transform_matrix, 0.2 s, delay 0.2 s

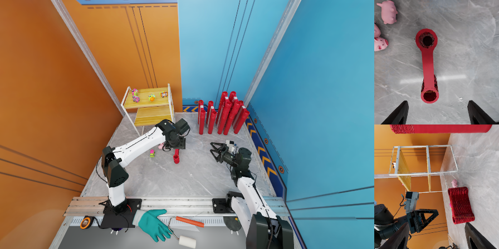R 277 -214 174, 68 71 -16, -12 -10 -99, 69. L 295 1 158, 20 -8 -98, -5 -100 7, 70. Camera -54 -62 794, 64 0 -77, 0 -100 0
right matrix: 0.720 -0.121 0.683 0.277 -0.694 -0.104 0.713 -0.214 -0.015 -0.987 -0.159 0.174; gripper: 0.069
left matrix: 0.978 -0.053 0.203 0.295 -0.037 -0.996 -0.083 0.001 0.207 0.074 -0.976 0.158; gripper: 0.070

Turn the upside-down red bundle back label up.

right matrix: 0.744 -0.011 0.668 0.271 -0.668 0.004 0.744 -0.210 -0.011 -1.000 -0.005 0.200
left matrix: 0.987 -0.006 0.158 0.288 -0.007 -1.000 0.006 0.010 0.158 -0.007 -0.987 0.149
